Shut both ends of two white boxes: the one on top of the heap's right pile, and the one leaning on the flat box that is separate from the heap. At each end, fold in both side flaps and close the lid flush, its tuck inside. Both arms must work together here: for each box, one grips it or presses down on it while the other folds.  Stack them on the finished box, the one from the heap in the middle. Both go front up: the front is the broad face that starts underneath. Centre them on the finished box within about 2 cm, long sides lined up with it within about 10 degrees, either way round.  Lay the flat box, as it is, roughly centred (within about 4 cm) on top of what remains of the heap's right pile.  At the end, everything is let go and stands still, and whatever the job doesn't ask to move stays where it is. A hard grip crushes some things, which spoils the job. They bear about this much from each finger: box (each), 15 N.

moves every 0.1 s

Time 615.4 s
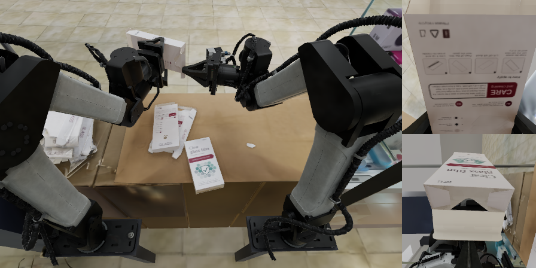C554 R487585365401499516498600498000 L472586385527503596501400502081

R500501498 L497499501
L497498501
L497498501
L497498501
R500501499 L493497502501498499500
R499500499 L489498503501497499500
R500500499500500500510 L486497504501496499500
R501501500500501500510 L483497505501495499500
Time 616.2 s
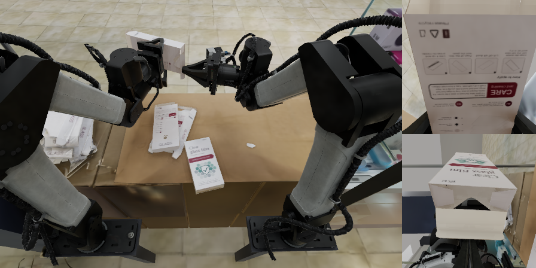C554 R487584364401499516498600498006 L471586385526503597501400503081

R502501501500501500508 L485496505501496499500
R504501502500501500531 L488496504501496499500
R506502504500502500531 L491496503501497499500
R504502503500501500516 L493496502
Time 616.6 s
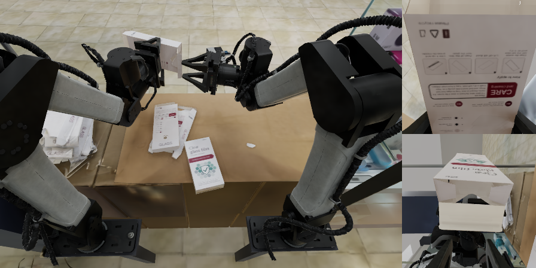C554 R487584365401499516498600498040 L469586386524503597501400503081

R506502504500502500531 L495496502
R507502505500502500531 L496496502
R506502504500502500540 L498496501501499499500
R504502502500501500525 L500496500
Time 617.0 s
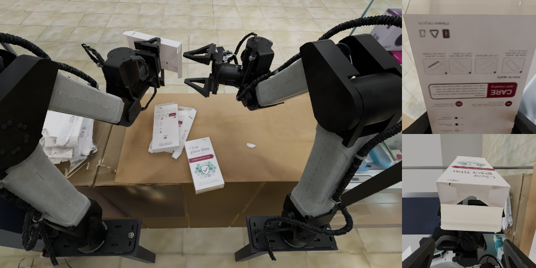C554 R488584365402499517498600498087 L469586386524503597501400503081

R501502500500501500514 L501496500
L502496500
R500502500 L500496500
L500496501
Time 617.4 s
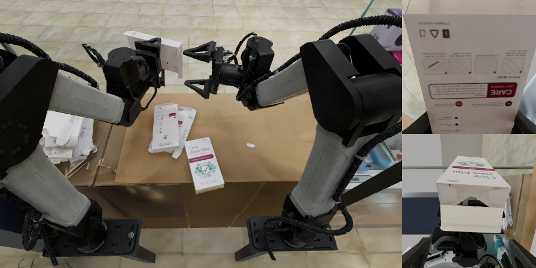C554 R488584365402499517498600498093 L470586385525503597501400503081

R500502499 L499496501
R501502499 L498496501
R501502499 L498496501
R501502499 L498496501
R500502499 L498496501
R500502499 L498496501
R501502499 L498496501
R501502500 L498496501
